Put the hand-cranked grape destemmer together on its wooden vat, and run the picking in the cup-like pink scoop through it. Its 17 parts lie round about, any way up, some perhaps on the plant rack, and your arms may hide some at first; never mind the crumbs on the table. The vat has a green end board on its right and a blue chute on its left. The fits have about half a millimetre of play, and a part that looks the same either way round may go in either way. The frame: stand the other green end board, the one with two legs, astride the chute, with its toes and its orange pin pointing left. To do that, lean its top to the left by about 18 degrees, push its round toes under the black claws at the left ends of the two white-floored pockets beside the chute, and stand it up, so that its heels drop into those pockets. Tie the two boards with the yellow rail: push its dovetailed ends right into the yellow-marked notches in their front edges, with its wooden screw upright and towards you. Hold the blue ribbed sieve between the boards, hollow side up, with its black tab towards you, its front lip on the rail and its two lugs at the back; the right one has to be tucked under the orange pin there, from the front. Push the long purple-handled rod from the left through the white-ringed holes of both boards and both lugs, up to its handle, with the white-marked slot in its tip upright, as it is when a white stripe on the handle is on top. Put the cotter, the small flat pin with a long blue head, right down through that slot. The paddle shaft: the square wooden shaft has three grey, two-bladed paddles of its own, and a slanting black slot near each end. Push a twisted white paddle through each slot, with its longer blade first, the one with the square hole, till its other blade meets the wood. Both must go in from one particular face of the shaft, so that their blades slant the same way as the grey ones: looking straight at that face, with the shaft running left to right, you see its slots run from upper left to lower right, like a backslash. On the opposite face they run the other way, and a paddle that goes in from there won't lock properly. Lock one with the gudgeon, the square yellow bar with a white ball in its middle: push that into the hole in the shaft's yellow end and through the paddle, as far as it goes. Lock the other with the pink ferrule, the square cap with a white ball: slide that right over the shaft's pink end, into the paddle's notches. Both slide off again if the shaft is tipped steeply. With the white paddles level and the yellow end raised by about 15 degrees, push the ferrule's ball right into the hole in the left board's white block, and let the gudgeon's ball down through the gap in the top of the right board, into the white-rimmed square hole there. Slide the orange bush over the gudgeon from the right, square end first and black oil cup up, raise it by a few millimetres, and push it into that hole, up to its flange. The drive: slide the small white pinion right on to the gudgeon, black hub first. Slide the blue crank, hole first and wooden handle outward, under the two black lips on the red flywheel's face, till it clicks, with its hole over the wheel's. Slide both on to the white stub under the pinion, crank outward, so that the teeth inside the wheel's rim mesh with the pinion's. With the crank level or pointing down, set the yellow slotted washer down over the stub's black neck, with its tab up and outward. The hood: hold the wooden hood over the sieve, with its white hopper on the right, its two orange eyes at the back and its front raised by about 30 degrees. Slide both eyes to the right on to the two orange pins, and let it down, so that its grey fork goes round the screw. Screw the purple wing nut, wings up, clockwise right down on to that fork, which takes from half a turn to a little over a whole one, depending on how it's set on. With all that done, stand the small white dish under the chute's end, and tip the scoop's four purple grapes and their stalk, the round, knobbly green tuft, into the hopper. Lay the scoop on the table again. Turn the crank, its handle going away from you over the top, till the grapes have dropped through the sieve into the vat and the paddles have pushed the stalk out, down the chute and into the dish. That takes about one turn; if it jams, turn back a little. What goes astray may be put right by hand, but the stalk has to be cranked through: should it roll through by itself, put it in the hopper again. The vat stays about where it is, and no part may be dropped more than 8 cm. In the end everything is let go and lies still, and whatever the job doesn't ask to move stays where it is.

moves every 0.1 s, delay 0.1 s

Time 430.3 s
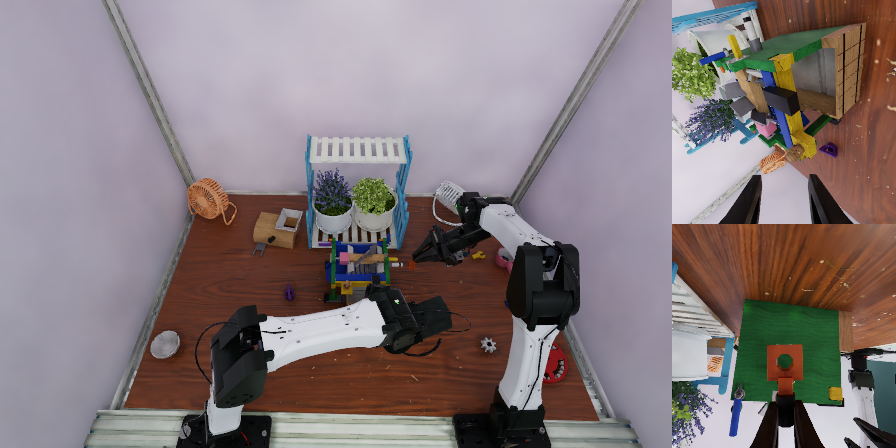C550 R552690377423563494516510402012 L520674345485562577476574437034

R482466498494508515490 L497494505505498502500
R488475499497504510490 L499496503503499501500
R491479498499502508490 L499498502
R491479497500501508490
R491479496501500508490
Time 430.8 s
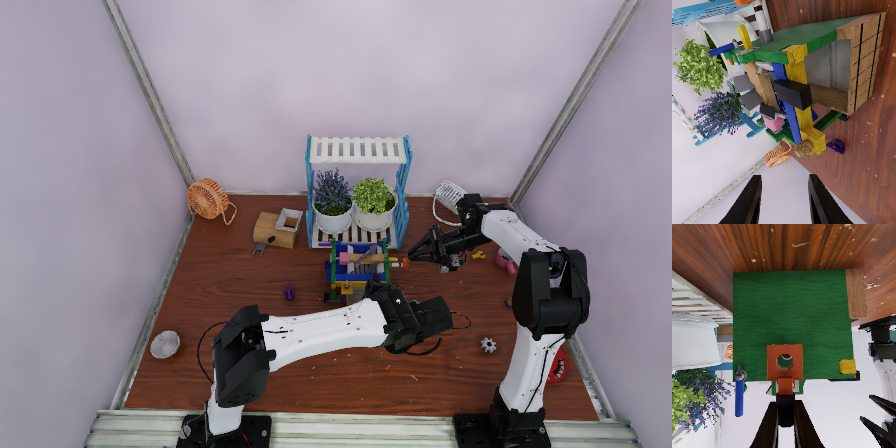C550 R547685375415553499501500400012 L519672346482557580476576440034

R491478496501499507490
R491478496502499507490
R491480497502498507490
R492483497501498507490
R496493499500499503490
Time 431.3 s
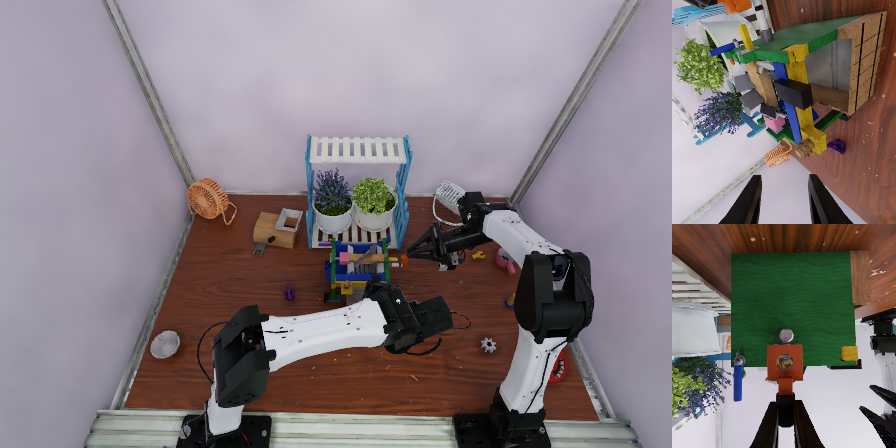C550 R546681375413550500500501400012 L519672347482557580476577440034

R504503502
R506506503499501496490
R506506502499501496490
R505507502499501496490
R505509501499501496490
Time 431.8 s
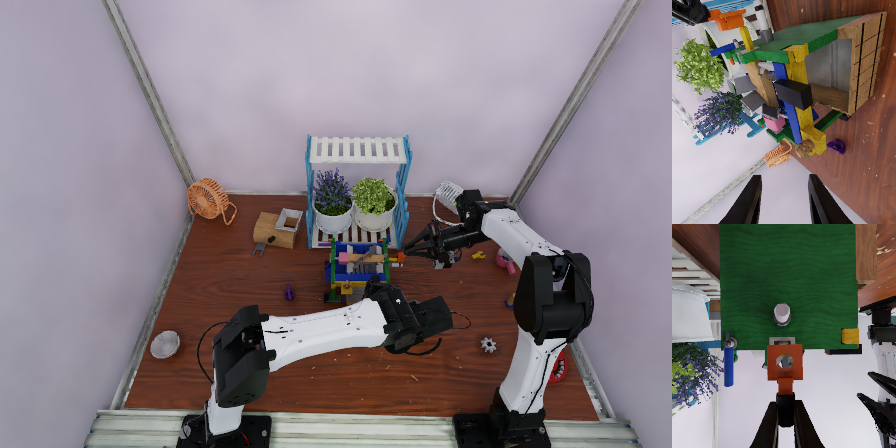C550 R543677374410544499503502400012 L519672347482557580476577440034

R504509501499501496490
R504508501499501497490
R503507501
R502506501
R501505500
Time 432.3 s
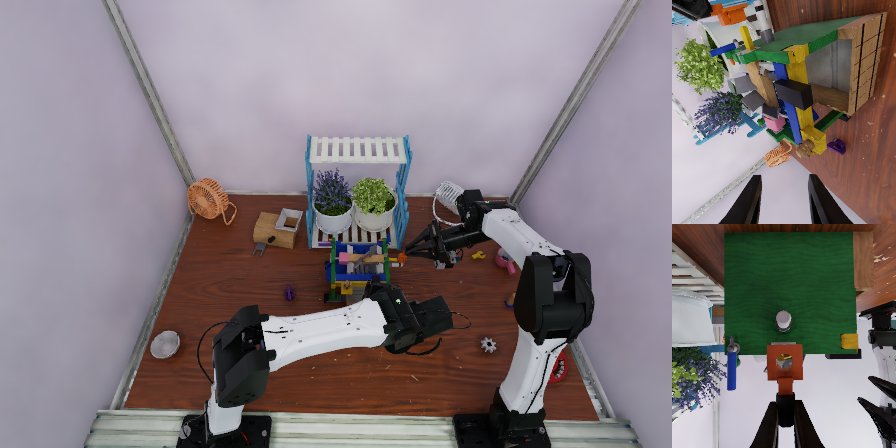C550 R544678374412547499502502400012 L519672347482557580476577440034

R500504500
R500503500
R500503500
R500503500
R500502499
R500501499
hold
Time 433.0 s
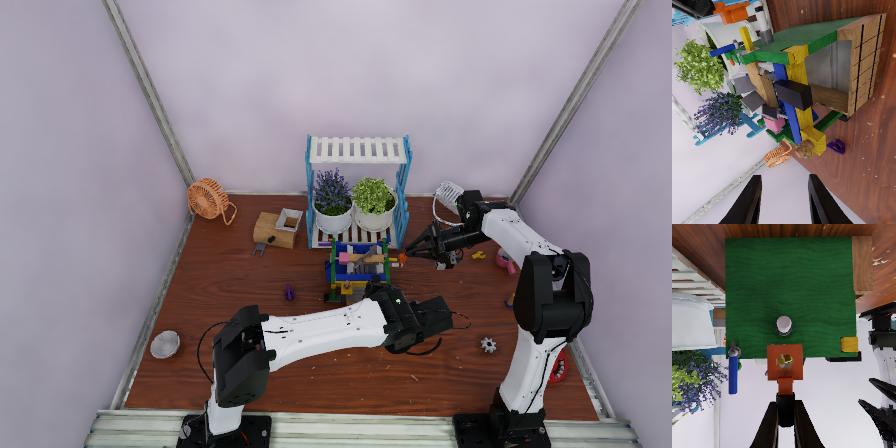C550 R544679374412547499502502400012 L519672347482557580476577440034

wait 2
R499500500
R498499499
R498499499
R497499499
R497497500500501499490
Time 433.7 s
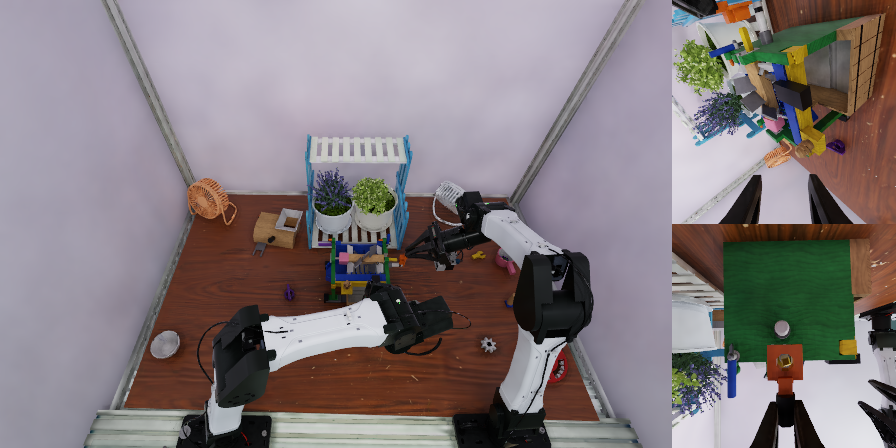C550 R544680374412547499502501400012 L519672346482557580476576440034

R496497499
R497496499
R497495499501501499490
R497494499
R496493498502501498490
